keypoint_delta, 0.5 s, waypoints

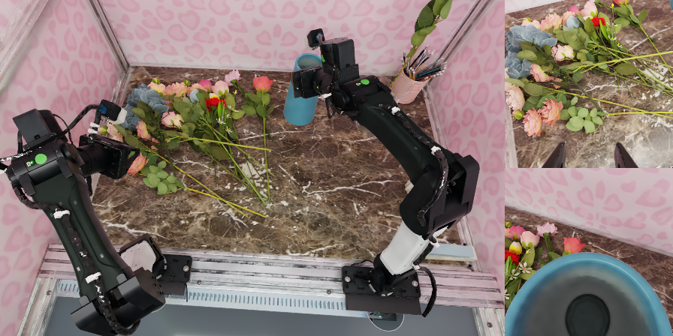R 147 606 586, -23 59 78, 96 -1 30, 79. L -284 592 351, 29 72 63, 92 -1 -40, 41. Camera 871, 0 89 46, 100 0 0

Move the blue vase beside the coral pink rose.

R497518571533503503452505483 L500500500496500502504500498
